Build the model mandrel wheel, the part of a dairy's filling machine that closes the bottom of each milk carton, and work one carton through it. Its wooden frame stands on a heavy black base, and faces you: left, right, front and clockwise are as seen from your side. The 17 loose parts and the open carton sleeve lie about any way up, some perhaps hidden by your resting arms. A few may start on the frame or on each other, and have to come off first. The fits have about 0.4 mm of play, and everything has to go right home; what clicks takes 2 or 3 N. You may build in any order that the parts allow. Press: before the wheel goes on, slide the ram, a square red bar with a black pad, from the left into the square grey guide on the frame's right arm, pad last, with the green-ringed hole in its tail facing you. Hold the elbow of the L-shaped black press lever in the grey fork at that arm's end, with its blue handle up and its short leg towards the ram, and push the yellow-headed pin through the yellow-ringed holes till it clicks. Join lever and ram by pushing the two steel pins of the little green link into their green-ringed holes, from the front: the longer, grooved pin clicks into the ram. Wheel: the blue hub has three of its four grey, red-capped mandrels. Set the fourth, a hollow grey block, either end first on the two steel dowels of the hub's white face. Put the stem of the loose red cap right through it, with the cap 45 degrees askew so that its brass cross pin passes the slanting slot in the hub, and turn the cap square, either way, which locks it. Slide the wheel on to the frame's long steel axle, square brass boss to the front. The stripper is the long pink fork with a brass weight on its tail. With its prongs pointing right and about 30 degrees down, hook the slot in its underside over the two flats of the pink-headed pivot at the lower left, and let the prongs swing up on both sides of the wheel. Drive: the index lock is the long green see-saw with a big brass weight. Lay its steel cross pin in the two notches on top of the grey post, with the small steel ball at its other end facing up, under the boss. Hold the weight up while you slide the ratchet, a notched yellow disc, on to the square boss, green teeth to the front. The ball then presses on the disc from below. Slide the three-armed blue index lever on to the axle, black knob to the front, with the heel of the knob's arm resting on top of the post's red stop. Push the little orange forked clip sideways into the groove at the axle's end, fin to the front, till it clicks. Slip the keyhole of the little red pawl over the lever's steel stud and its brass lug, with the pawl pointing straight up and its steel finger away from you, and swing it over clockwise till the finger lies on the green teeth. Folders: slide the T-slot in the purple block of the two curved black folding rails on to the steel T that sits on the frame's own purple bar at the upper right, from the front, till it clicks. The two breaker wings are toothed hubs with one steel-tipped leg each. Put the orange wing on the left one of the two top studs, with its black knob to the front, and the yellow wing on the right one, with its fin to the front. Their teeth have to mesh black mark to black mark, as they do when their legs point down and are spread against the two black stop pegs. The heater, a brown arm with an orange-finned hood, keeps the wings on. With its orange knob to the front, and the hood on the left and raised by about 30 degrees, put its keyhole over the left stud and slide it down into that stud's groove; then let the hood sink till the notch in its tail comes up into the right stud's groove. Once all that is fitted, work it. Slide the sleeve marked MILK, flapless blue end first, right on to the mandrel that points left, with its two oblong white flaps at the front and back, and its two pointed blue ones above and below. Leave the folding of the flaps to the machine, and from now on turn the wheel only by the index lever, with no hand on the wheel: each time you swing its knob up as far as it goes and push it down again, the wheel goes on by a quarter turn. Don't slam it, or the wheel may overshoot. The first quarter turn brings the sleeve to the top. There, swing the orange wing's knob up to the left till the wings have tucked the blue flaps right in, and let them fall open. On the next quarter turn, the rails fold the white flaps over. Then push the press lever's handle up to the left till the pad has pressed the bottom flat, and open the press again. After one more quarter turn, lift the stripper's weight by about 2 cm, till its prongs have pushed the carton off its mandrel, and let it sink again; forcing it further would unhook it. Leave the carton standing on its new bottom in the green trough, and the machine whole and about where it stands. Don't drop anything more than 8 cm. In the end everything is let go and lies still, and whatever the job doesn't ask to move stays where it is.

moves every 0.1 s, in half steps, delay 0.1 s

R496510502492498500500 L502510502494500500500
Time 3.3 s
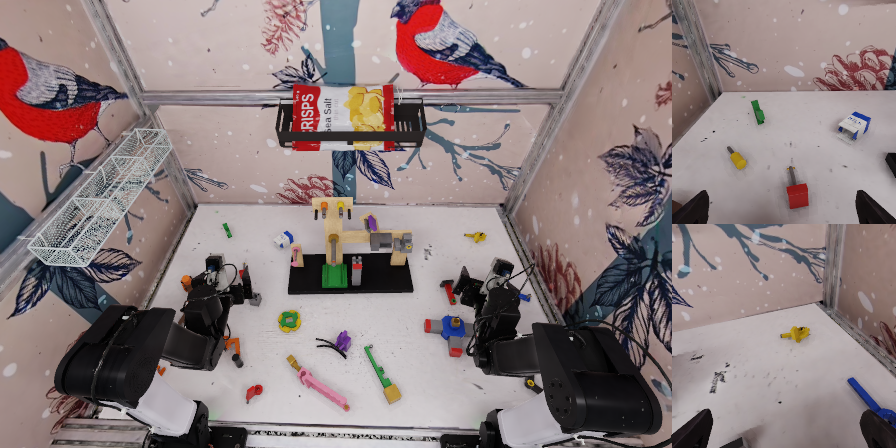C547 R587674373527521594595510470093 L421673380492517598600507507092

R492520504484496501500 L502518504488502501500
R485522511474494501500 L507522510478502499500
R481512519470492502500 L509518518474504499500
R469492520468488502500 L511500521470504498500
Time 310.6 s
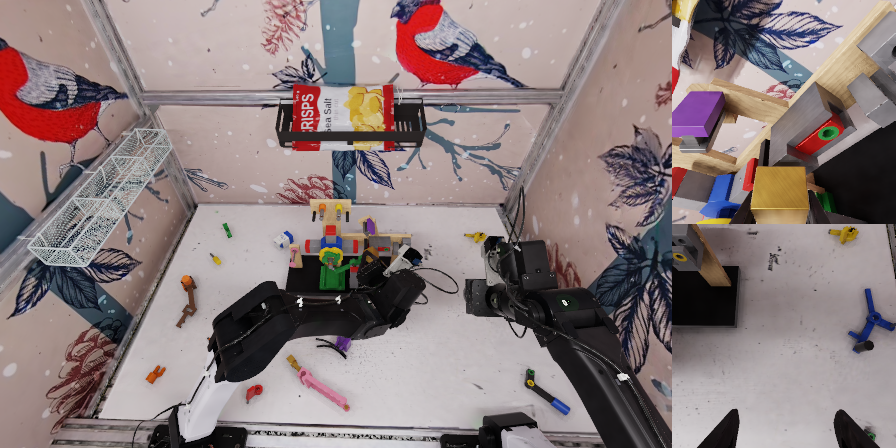C547 R568650343504581559600499495059 L515663380484516597557582496030

L506490502507496512490
L504492502505496510490
L502492502504496508490
L500488502504496504490
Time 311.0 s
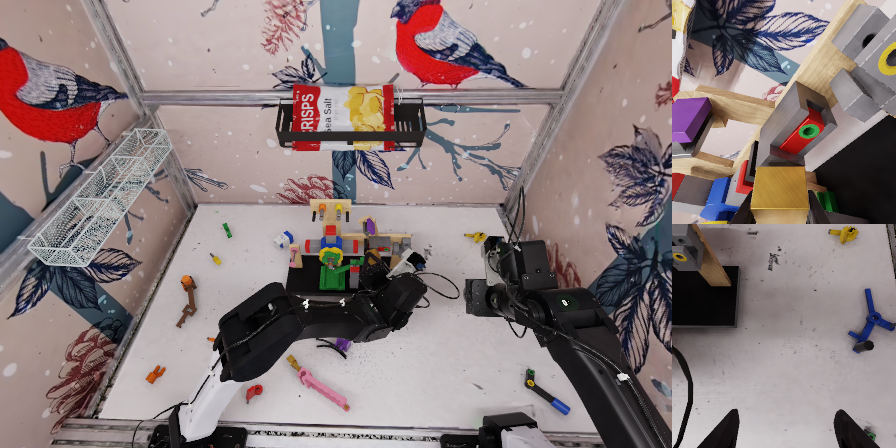C547 R568650343504581559600499495059 L516665380484515598551586496030

L500486502504496502490
L498486502504496500490
L498486502504496498490
L498486502504496498490
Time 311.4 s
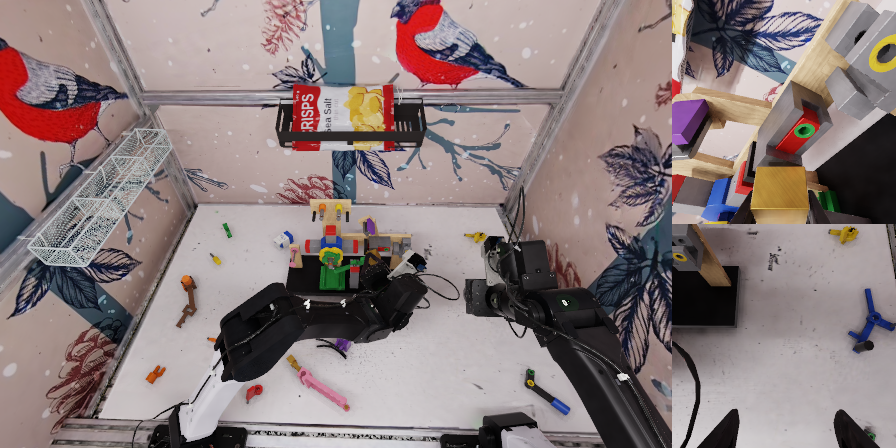C547 R568650343504581559600499495059 L516665380484514598549587496030

L498486502504496498490
L498486502504496498490
L498486502504496498490
L498486502504496498490
L498486502504496498490
L498486502504496498490
L500488502
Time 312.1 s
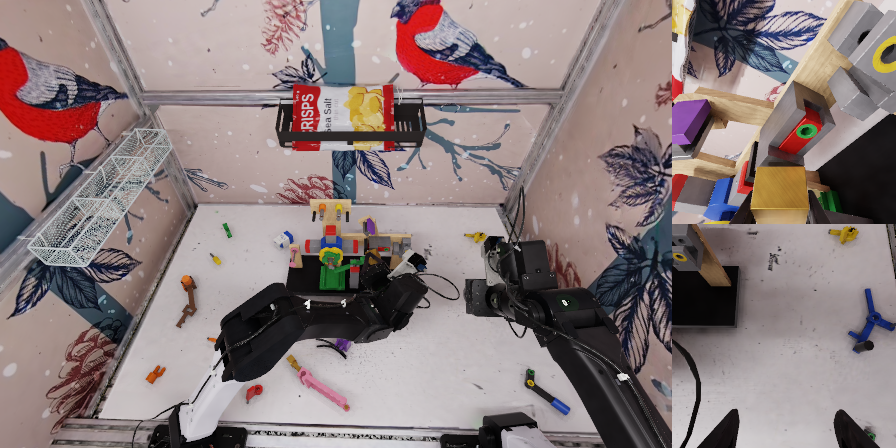C547 R568650343504581559600499495059 L516665380483513598549587497030

L500492502
L502494502
L502494502
L502494502
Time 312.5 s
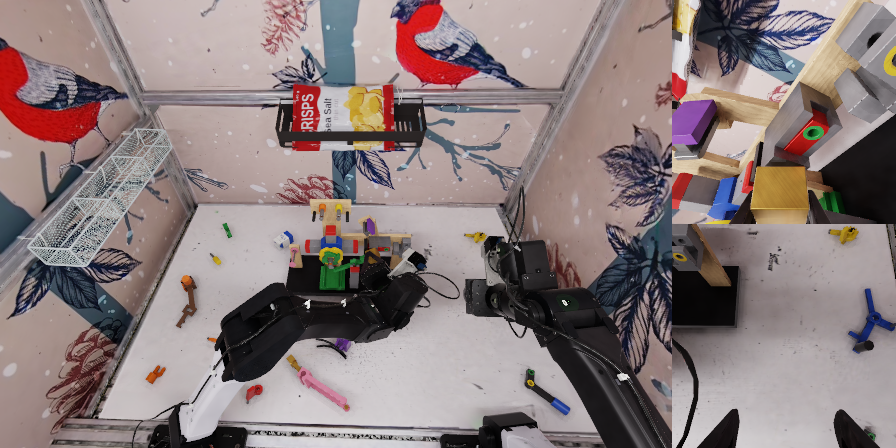C547 R568650343504581559600499495059 L516664380482512598549587498030

L502494502
L502494500
L502496500
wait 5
L500498502502500500508
L500500502500500502500
L502504502500498506500
L502508502500498508500
L502508500500498508500
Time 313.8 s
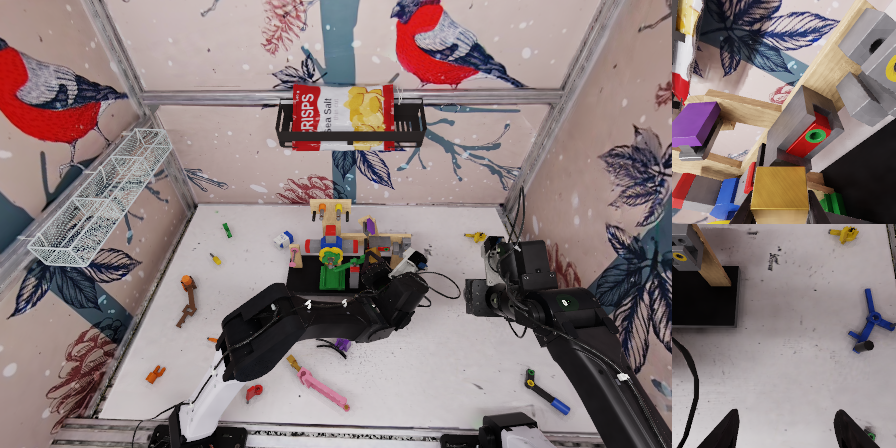C547 R568650343504581559600499495059 L516664380481511597549587499030

L500508500498500508500
L500506500
L498504502
L498504502
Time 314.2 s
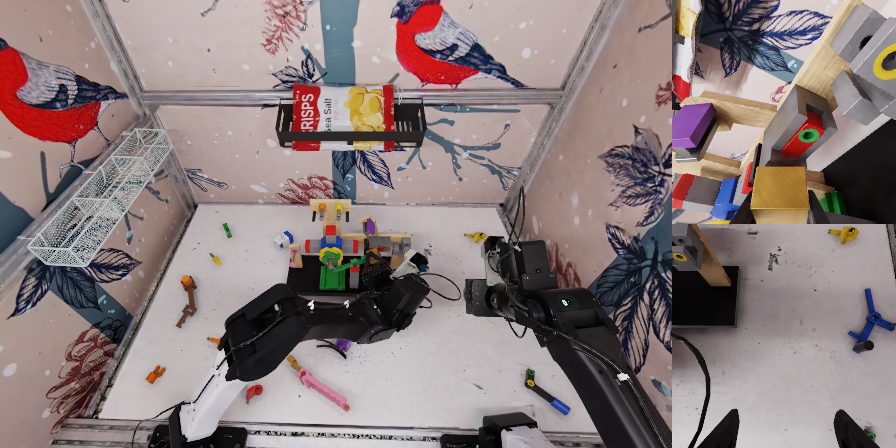C547 R568650343504581559600499495059 L516664380480511597546589499030

L498504502
L498504500
L498506500
L498506500
L498504500
L498504502
L498506500
L498506500
L498504500
L498506500
L498506500
L498504500
L498506502
L498506502
L498504500
L498506500
L498504500
L498504502
L498506500
L498506500
L498504500
L498504500
L498504500
L498506500
L498506502
L498504500
L498504500
L498504500
L498504500
L498504500
L498506500
L498504500
L498504500
L498504500
L498504500
L498504500
L498504500
L498504500
hold
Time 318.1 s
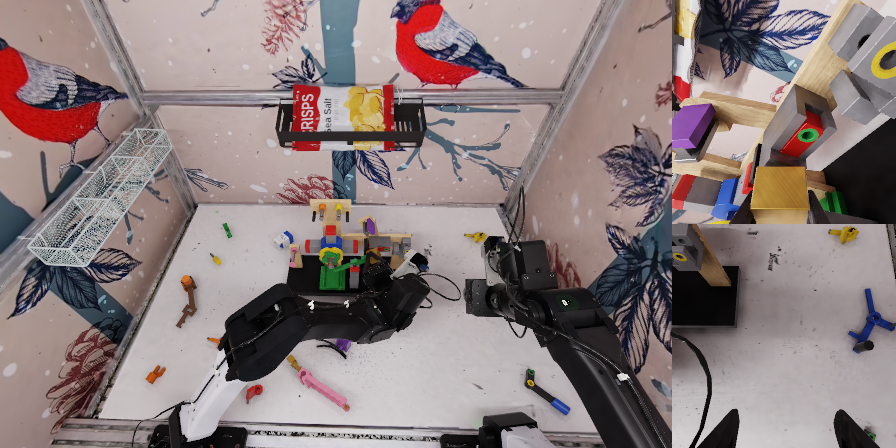C547 R568650343504581559600499495059 L516664380480511597546589499030

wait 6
L500504502
hold
L498504502
L498506502
L498506502
L500508502
L500510502500500504500
L500512500500500506500
L502512500502500508500
L500510500502500508500
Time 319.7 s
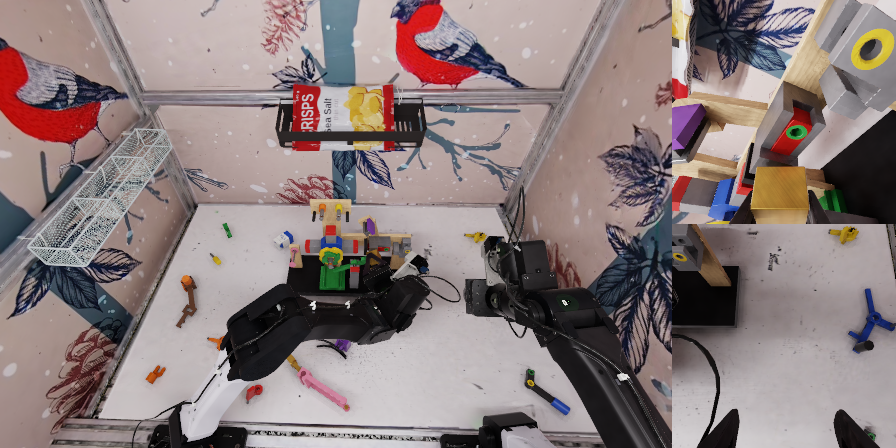C547 R568650343504581559600499495059 L516666380480511597542591498030

L500512500502500508500
L500514500502500508500
L500516500500500508500
L500516500
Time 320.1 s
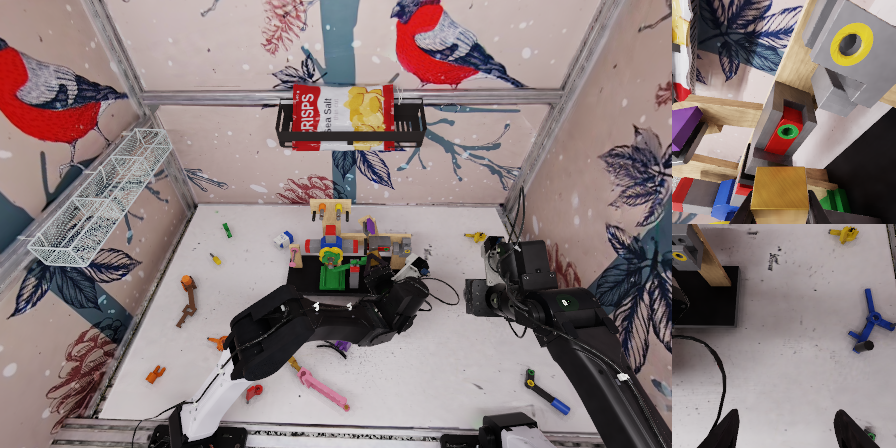C547 R568650343504581559600499495059 L517667380479509597538593499030

L500512500
L498510500
L498510500
L498510500
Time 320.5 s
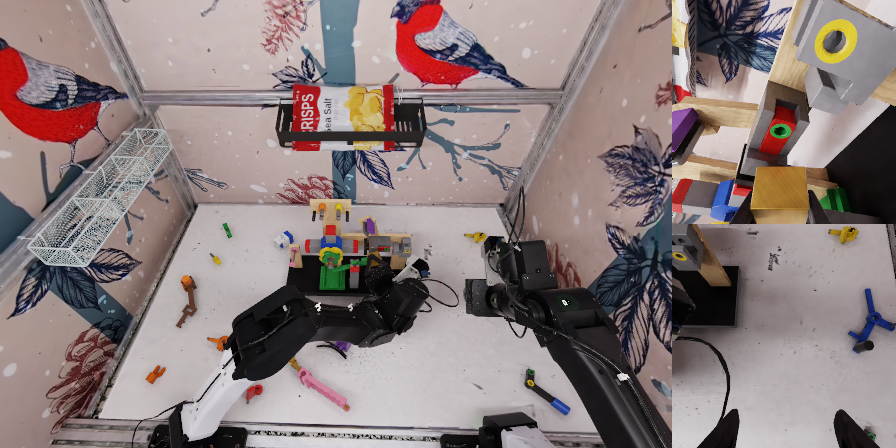C547 R568650343504581559600499495059 L517668380479509597536593499030

L498510500
L498510500
L498510500
L498508500
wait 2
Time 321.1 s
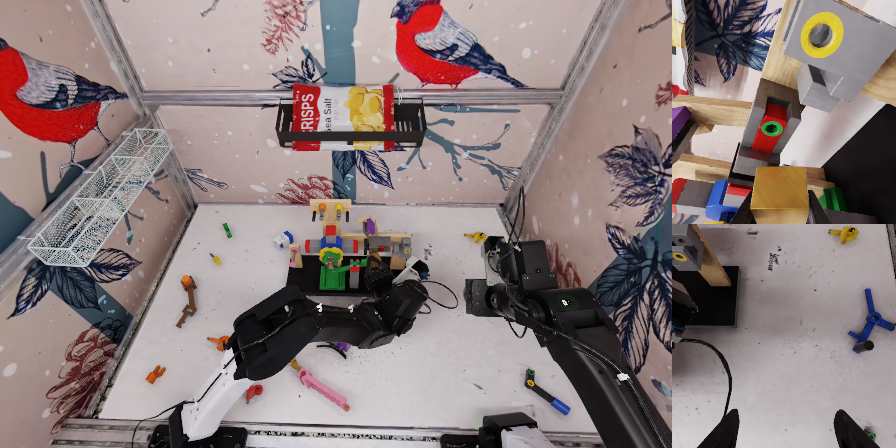C547 R568650343504581559600499495059 L517669380480509597536593499030

hold
L500498500502500508500
L502496500503500514500
L502502502503500528500
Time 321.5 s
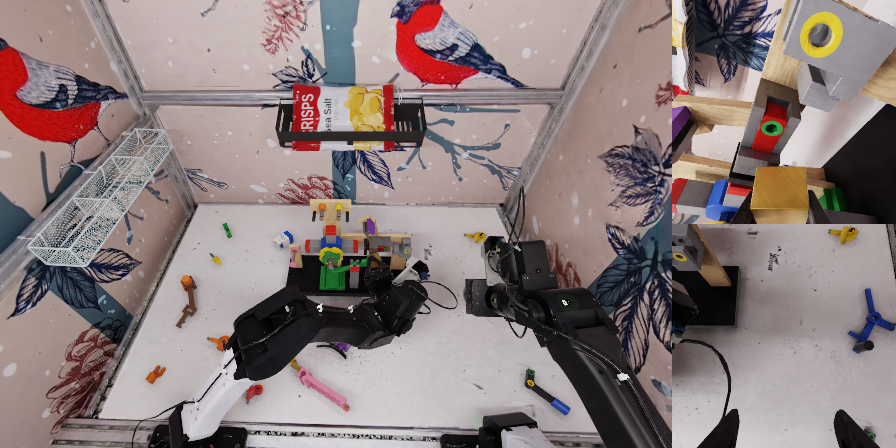C547 R568650343504581559600499495059 L517669380480508598535594499030

L502504502504498536500
L500508502504498538500
L502508500502498534500
L500510500502500530500
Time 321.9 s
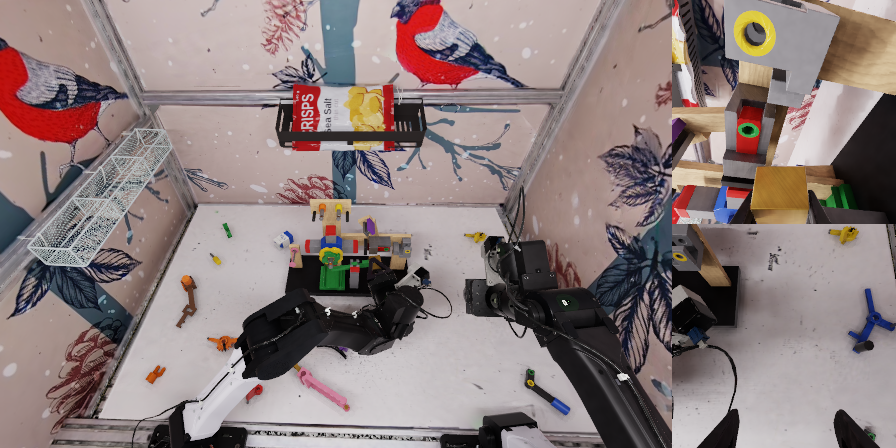C547 R568650343504581559600499495059 L517671380479504598519598500030

L500506500501500522500
L500508500501500516500
L500512500501500514500
L500512500501500510500
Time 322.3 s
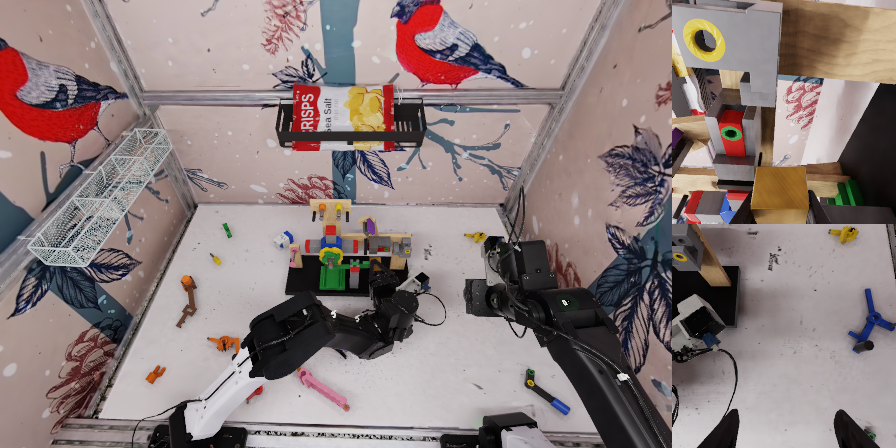C547 R568650343504581559600499495059 L517673380479501598508600501030

L500510500500500508500
L500508500
L500508500
L500508500
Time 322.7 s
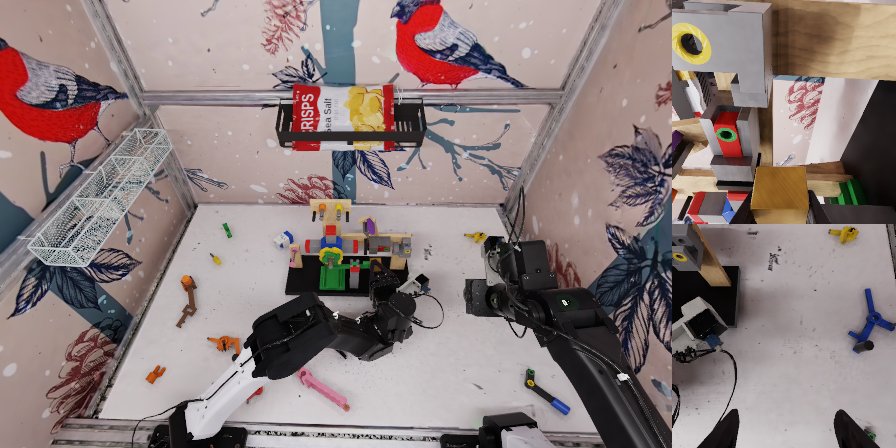C547 R568650343504581559600499495059 L517673380479500598504600501030

L500506500
L500506500
L500506500
L500506500
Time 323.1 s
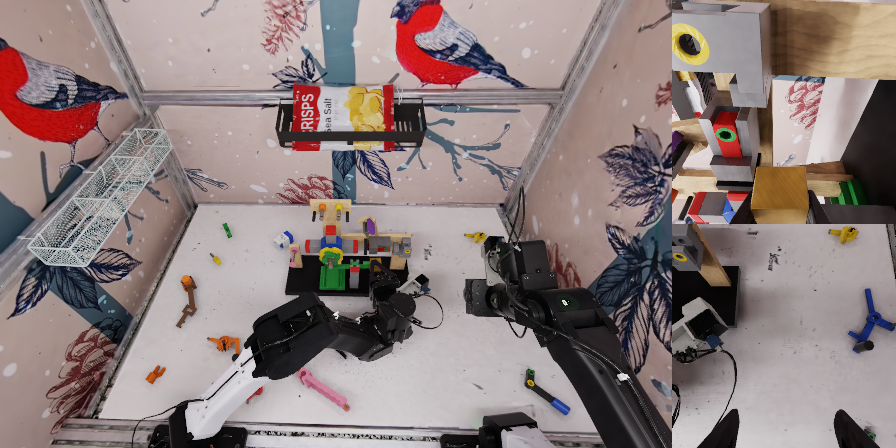C547 R568650343504581559600499495059 L517673380479499598504600501030

L500506500
L500506500
L500506500
L500506500
L500506500
L500506500
L500506500
L500506500
L500506500
L500506500
L500506500
L500506500
L500504500
L500504500498500500514
L500504500
L502500500500500500519
L504488502500500500511
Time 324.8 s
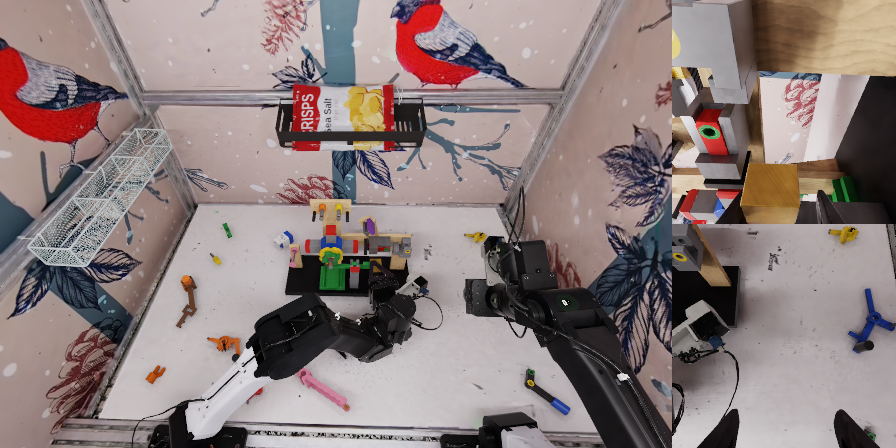C547 R568650343504581559600499495059 L517675380478500598504600501045

L504486502500502500506
L506478502
L506476502
L506478502
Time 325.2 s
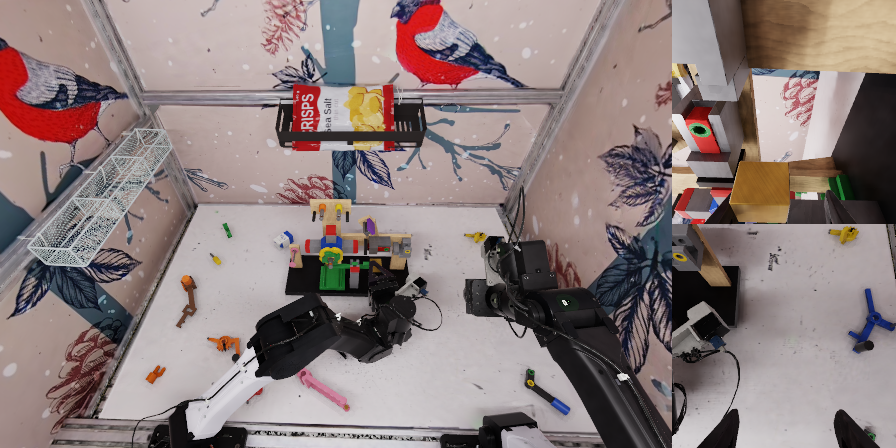C547 R568650343504581559600499495059 L517677380477500597504600500053

L506478502
L506476502
L506478502
L506476502
L506478502
L506478502
L506476502
L506478502
L506478502
L506478502
L506476502
L506478502
L506478502
L506478502
L506478502
L506478502
L504478502
L504478502
L504480500
L504478500
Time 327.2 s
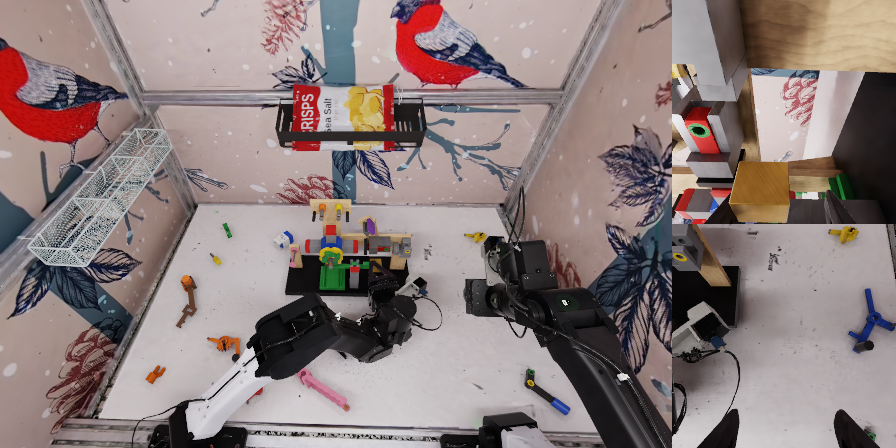C547 R568650343504581559600499495059 L517677380477501597503600500053

L504478502
L504478502
L504478502
L504478502
L504478502
L504480502
L504480502
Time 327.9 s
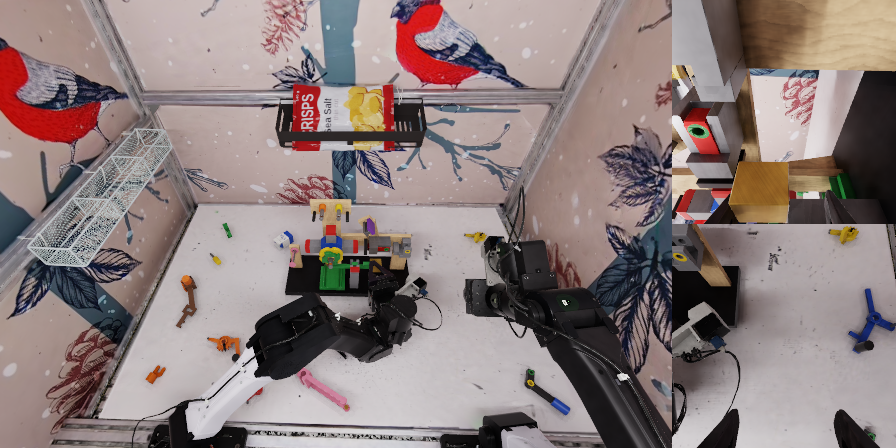C547 R568650343504581559600499495059 L517677380477501597502600499053

L502480500
L502482500
L502484500
L502484500
